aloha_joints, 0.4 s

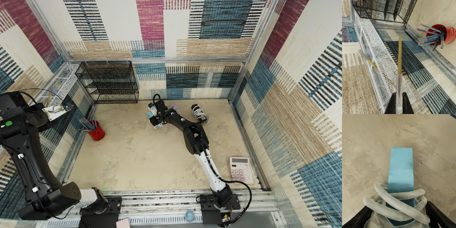R joints 33 144 123 -30 -6 -7, 527 47 47, 45 43 -79, 66 -75 -3, 73. L joints 32 77 106 -67 8 89, 299 465 403, 72 30 -62, -52 -35 -78, 8. Camera -113 -55 890, 63 -1 -78, -3 -100 -1
[0.559, 1.346, 1.847, -1.169, 0.134, 1.551, 0.09, 0.571, 2.521, 2.143, -0.519, -0.113, -0.123, 0.78]

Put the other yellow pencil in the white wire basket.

[0.652, 1.364, 2.087, -1.274, 0.210, 1.460, 0.00, 0.568, 2.595, 2.310, -0.539, -0.060, -0.061, 0.35]
